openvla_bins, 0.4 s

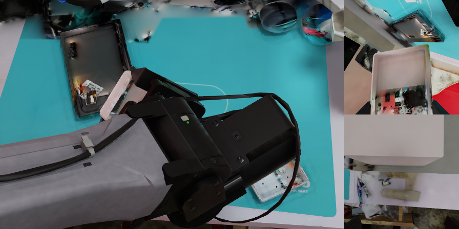R 405 -70 424, 10 -1 99, 99 1 -10, 92. L -50 -17 649, -37 -46 81, -55 81 21, 60. Camera 703, -11 -46 -88

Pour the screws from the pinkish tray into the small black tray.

128 128 128 128 128 128 255 117 122 128 98 151 84 137
